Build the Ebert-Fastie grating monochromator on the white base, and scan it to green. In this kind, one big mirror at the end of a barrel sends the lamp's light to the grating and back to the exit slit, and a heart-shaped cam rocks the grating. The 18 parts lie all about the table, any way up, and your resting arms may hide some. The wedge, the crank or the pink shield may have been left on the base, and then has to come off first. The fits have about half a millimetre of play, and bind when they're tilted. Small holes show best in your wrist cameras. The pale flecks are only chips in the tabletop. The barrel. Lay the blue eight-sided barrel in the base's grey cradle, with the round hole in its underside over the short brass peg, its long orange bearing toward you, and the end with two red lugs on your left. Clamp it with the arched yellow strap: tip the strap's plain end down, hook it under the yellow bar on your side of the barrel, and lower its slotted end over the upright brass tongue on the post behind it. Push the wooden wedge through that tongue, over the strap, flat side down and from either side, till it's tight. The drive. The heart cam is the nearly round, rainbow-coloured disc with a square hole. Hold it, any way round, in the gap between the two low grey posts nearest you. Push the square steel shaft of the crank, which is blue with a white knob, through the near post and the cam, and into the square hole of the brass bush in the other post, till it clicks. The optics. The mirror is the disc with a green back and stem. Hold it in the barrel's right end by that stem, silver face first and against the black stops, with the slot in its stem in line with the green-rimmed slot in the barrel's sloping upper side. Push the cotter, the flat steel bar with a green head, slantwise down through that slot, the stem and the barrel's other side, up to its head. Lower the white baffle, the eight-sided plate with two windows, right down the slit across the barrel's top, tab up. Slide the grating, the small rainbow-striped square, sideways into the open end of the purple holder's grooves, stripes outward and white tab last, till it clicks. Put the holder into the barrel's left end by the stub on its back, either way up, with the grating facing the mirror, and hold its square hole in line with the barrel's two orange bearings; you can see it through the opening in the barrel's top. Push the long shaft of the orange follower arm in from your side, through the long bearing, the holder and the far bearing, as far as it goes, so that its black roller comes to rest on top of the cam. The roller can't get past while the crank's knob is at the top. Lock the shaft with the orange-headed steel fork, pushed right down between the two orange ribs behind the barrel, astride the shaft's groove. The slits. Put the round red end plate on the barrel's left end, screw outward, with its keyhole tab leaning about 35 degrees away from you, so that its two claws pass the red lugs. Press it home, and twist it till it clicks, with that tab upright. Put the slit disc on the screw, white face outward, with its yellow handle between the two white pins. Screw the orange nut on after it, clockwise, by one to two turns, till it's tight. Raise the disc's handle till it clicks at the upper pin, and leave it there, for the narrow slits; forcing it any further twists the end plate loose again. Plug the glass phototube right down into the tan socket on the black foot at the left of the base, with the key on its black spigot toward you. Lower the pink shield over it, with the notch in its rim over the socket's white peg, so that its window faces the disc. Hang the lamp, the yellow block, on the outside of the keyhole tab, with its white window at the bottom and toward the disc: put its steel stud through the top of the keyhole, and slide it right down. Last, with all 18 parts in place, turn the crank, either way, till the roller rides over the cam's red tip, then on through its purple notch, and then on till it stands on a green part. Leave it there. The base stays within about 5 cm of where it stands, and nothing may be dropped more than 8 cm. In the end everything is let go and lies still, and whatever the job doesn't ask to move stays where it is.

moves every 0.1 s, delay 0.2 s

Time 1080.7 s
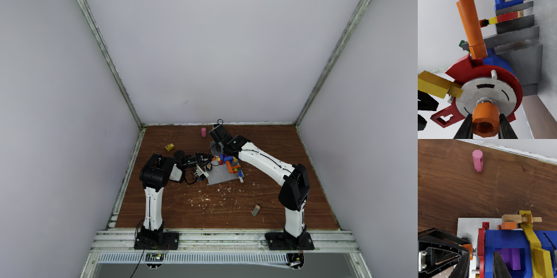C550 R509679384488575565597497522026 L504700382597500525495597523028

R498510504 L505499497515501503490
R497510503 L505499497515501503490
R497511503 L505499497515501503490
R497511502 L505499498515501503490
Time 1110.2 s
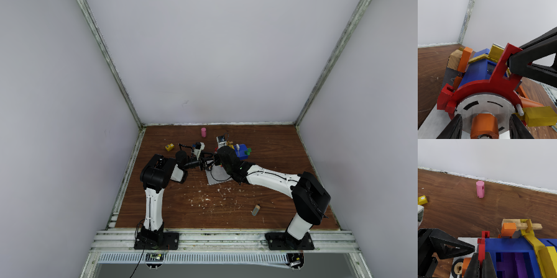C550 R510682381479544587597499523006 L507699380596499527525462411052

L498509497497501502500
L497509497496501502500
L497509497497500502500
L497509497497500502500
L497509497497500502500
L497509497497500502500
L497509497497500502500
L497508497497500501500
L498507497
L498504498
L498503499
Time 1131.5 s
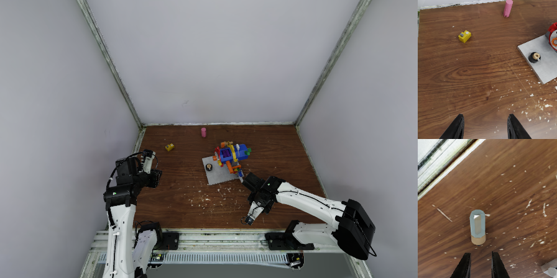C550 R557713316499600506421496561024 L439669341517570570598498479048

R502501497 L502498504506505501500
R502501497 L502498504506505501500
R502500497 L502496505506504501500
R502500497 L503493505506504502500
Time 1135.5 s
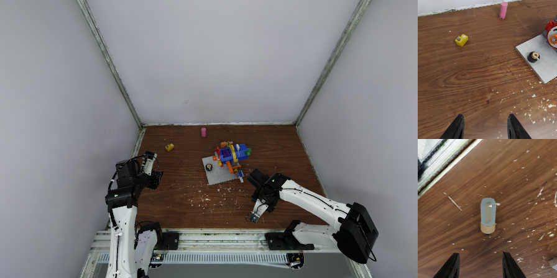C550 R562711317501600504421498561047 L440671342519567572596500474048

R497503505
R498502505
R499502504
R499502504
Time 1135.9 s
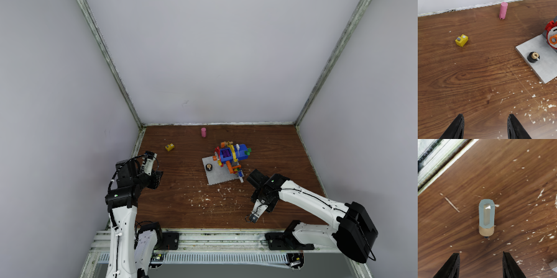C550 R562712318500600504421498561047 L440670342519567572596500474048

R499502504
R499502504
R499502504
R499502504
R499501503
R500501503
hold
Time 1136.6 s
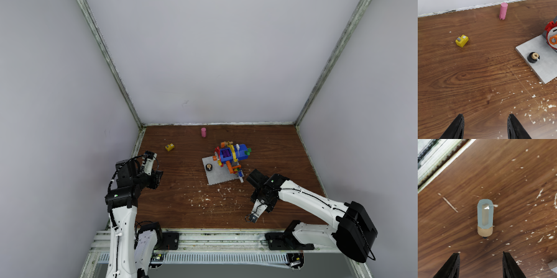C550 R562712318500600505421497561047 L440670342519567572596500474048

hold
hold
hold
hold
R500508501
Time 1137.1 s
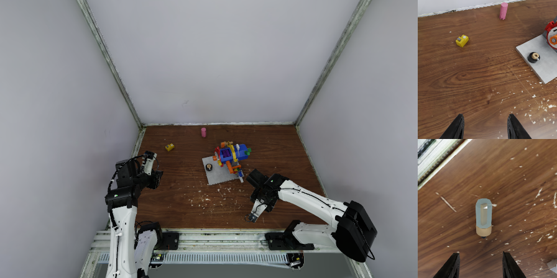C550 R562713318500600505421497561047 L440670342519567572596501474048

R500516501
R500522501
R499521503
R497515505501500502500
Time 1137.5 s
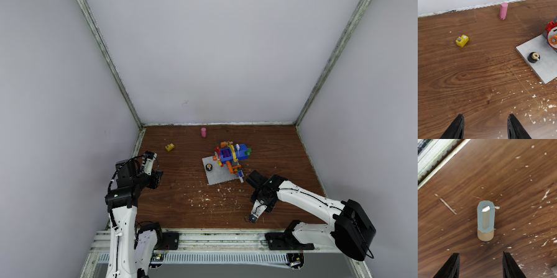C550 R562716318502600504421499561047 L440670342519567572596501474048

R496511506
R495510505
R496510503
R497509502
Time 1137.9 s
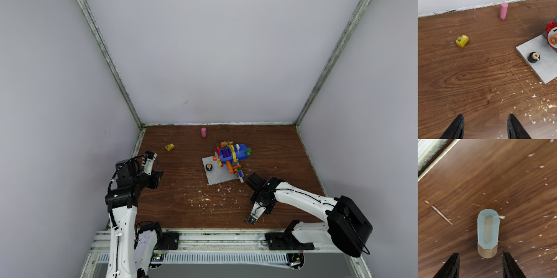C550 R563721318502600504421499561047 L440670342519567572596501474048

R497507502
R497507502
R497507502
R498507501
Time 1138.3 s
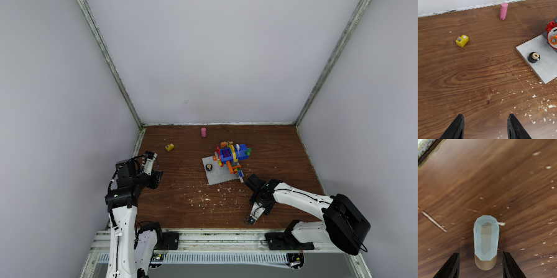C550 R563724319502600505421499561047 L440670342519567572596501474048

R498504502
R498501501
R498500501
hold
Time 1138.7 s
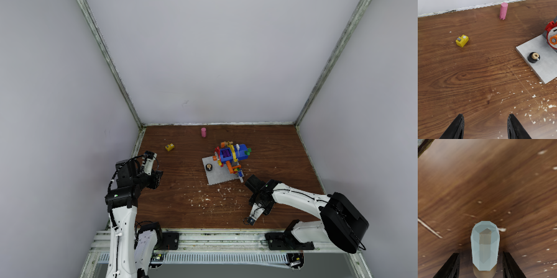C550 R562726319501600505421498561047 L440670342519567572596501474048

hold
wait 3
R499500499500500501463
R499500500500500501463
R499500499499500501480
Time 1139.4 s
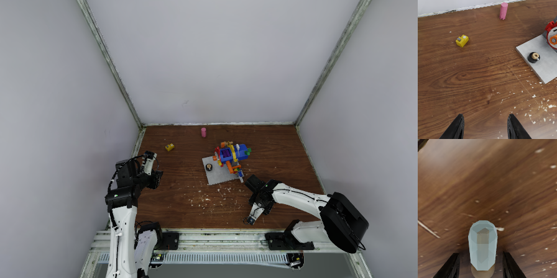C550 R562726319501600505421498561039 L440670342519567572596501474048

R499500499499500501489
R499500499500500501489
R499500499500500501489
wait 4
R499494499 L506487503501500499490
R499488499 L513474506501501499490
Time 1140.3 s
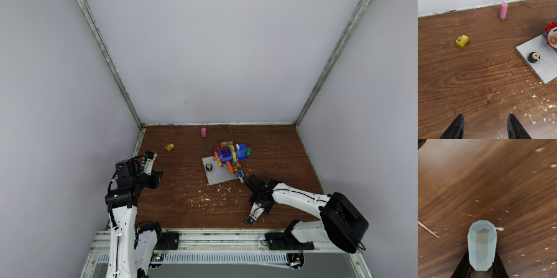C550 R562726319501600505421498561023 L440670342519567572596501474048

R499483499 L518463508501501498494
R499483500 L510475506499498498500
R497480501 L510481503497497497500
R497479501 L512482501496497496500
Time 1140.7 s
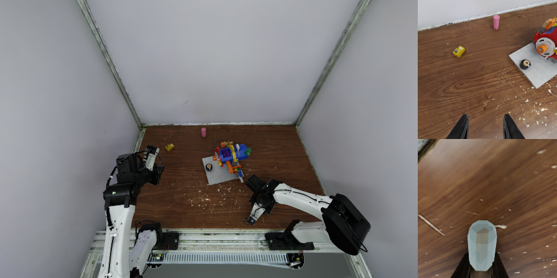C550 R563725319501600505421498561023 L445660344523563574595502469038

R498476501 L519472502497499495500
R498480501 L511480502498498496500
R493465505501503504490 L517476499498499495500
R487450508502506508490 L525470495497500493500
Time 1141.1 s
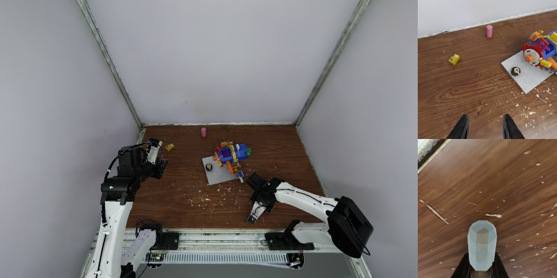C550 R562720319501600505421497561023 L451650345527562574594499467038

R481441513505509514490 L538459489498505489500
R479444511506512518490 L539456485499505487500
R481454507504513519490 L537465477497507486500
R480458506504513520490 L538470472496510485500
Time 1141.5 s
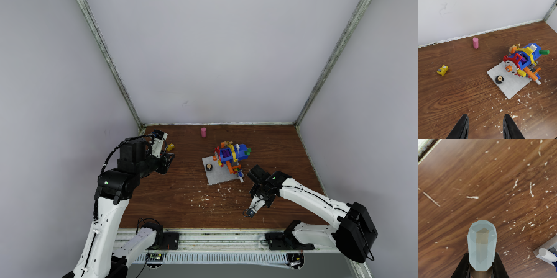C550 R558707323491599511424486564023 L461637343537557573591493460038

R478459508504512522490 L532478470496511485500
R476459510505511523490 L529484470496513486500
R479466509505509520490 L520492478496510490500
R476463511506508521490 L520492476498513490500
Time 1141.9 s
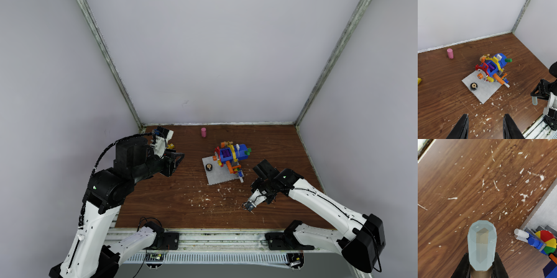C550 R553697325476596517435471571023 L474625334555550567583480447038

R473457513507508524490 L522489473500516489500
R470449515508508528490 L525490469502521488500
R469443516509507530490 L527493471504523488500
R468440514509505531490 L526497475507523489500
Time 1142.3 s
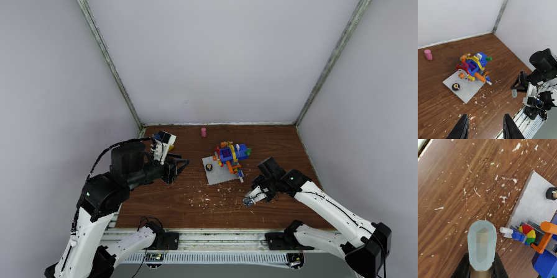C550 R549690326462590522447459574023 L479622325568544558572472436038

R468438513509504531490 L526498478510524489500
R468436511509502532490 L524498481514524490500
R469433510510500533490 L523496484517523490500
R475445508509500526490 L517494490515517493500
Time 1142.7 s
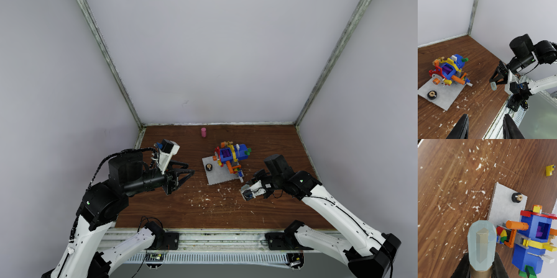C550 R542679329444577530463444574023 L485622317583534544554469422038

R476443505509498525490 L515496494517516493500
R475441503510496526490 L514499495520516493500
R472442502510494528490 L514506496523517494500
R470444501511493528490 L514506497525517494500
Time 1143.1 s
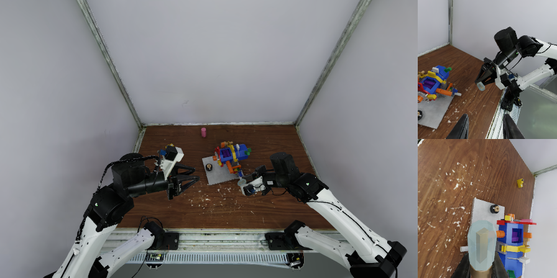C550 R536669330429562533476434572023 L489623313592524532537476410038

R477457500509494522490 L512505500528516493500
R484469501507496515490 L511506501529515493500
R490475500505498511490 L509508503531513494500
R492477500505498508490 L509508503532512494500
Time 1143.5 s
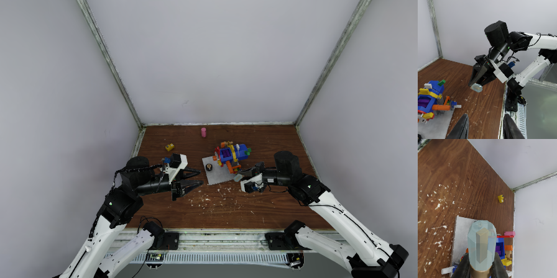C550 R530660331418546534486427567023 L493628313596515522523492403038

R494480500504499507490 L507510505533510494500
R494481499504499506490 L507511506533509495500
R494481499504499506490 L506512508533507495500
R494482500504499506490 L506513509533506495500
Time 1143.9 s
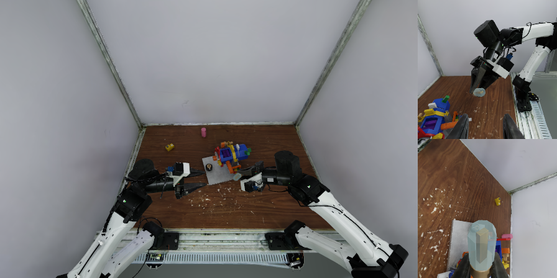C550 R529658331416543534488426566023 L496634315599506514513516402038

R495482500504499506490 L507516512533504496500
R495482500504499506490 L507518513532503496500
R495482500504499506490 L509518514532501496500
R495482500504499506490 L510519514532500496500
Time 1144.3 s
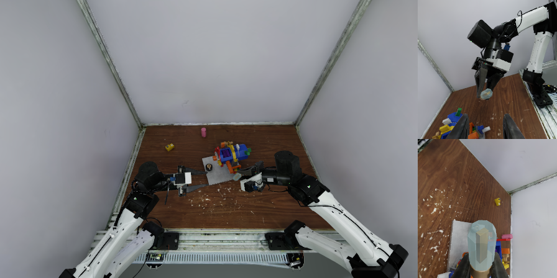C550 R529658331416543533488426566023 L498639318600500509508543410038

R495482500504499506490 L516519512529499497500
R495482500504499506490 L519517510525498497500
R495482500504499506490 L520515507521497497500
R496484499504499505490 L514512509517495497500
